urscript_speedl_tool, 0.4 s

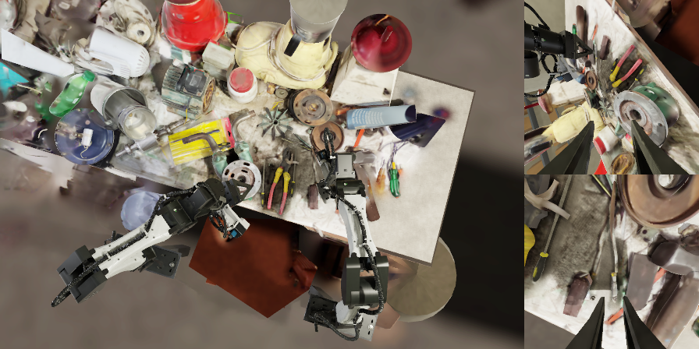R 209 1407 164, -5 98 18, 92 -3 40, 24. L -57 1301 134, 67 68 30, -61 73 -30, 49. Camera 1449, 0 99 14, 100 0 0

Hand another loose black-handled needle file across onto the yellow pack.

speedl(in_tool([-0.001, 0.000, 0.026, 0.02, -0.06, -0.02]), a=5) # right
rq_move(187) # right
speedl(in_tool([0.000, 0.000, 0.000, 0.00, 0.00, 0.00]), a=5) # left
rq_move(120) # left
